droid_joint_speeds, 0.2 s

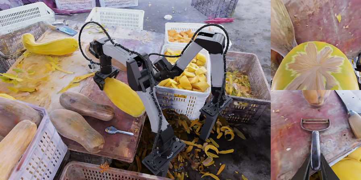R joints 21 107 41 21 9 9, 400 -91 327, 71 11 -70, 16 -99 1, 24. L joints -2 124 121 -85 -1 -12, 425 207 462, 3 1 -100, 17 -99 -1, 83. Camera -281 673 1210, 53 -50 -69, -68 -73 1

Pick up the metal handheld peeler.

[-0.09, -0.49, 0.19, -0.72, -0.23, -0.21, 0.85, -0.07, 0.00, 0.01, -0.02, 0.01, 0.02, 0.55]
